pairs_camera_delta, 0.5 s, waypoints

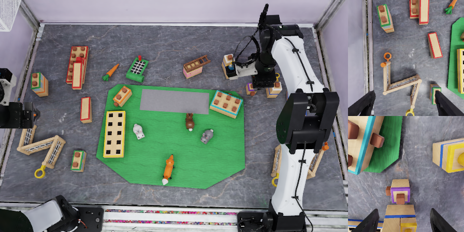R 280 -123 903, 2 33 94, -5 -94 33, 69. L -423 -5 731, 3 -3 100, 100 1 -3, 84. Camera 863, -2 -38 -93

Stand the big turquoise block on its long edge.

R: position x=+0 y=+11 z=+4 rotation rx=-2.2 ry=+0.1 rz=-0.9 grip=+1 | L: position x=+0 y=+0 z=+0 rotation rx=+0.1 ry=+0.1 rz=+0.0 grip=+1
